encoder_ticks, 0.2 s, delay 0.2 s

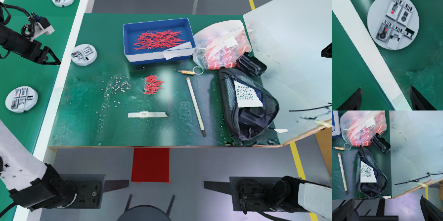R joints -12 78 99 -84 -5 -10, 281 -353 307, 47 -1 -88, 0 -100 1, 92. L joints 24 130 113 -69 21 49, 445 444 75, 21 -28 -94, -45 -88 17, 66. Camera 46 11 553, 39 0 -92, 1 -100 0
1911,2935,3177,1095,1992,1929,92,2318,3529,3339,1261,2285,2602,66

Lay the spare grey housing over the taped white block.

1911,2935,3177,1095,1992,1929,92,2206,3648,3514,1289,2338,2744,66
